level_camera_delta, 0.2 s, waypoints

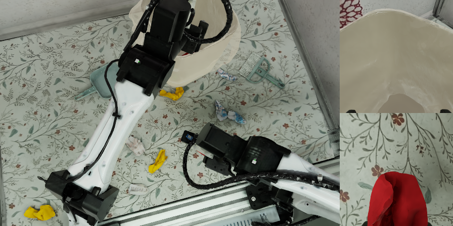R 127 653 25, -17 98 9, 39 -1 92, 39. L 46 484 344, 35 51 79, 91 0 -41, 71. Camera 741, 1 98 21, 100 -1 0

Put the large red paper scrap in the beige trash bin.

R490410550515514517497 L480450470509503496510
